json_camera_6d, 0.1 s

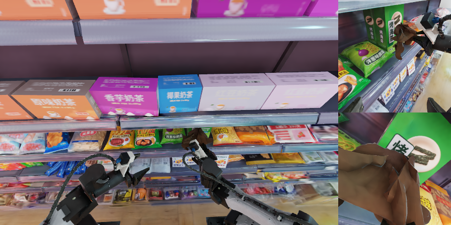R 167 159 700, 5 -66 75, 80 -42 -43, 14. L -114 213 586, 78 -30 54, 61 57 -55, 75. Camera 731, 0 -69 -73
{"right": {"position": [0.167, 0.159, 0.700], "rotation": [-0.599, -0.623, -0.503, 0.799, -0.423, -0.427], "gripper": 0.014}, "left": {"position": [-0.114, 0.213, 0.586], "rotation": [0.145, -0.761, -0.632, 0.607, 0.573, -0.551], "gripper": 0.075}}

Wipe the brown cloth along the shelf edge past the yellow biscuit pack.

{"right": {"position": [0.172, 0.162, 0.710], "rotation": [-0.678, -0.576, -0.457, 0.733, -0.478, -0.484], "gripper": 0.009}, "left": {"position": [-0.114, 0.213, 0.586], "rotation": [0.145, -0.761, -0.632, 0.607, 0.573, -0.551], "gripper": 0.075}}
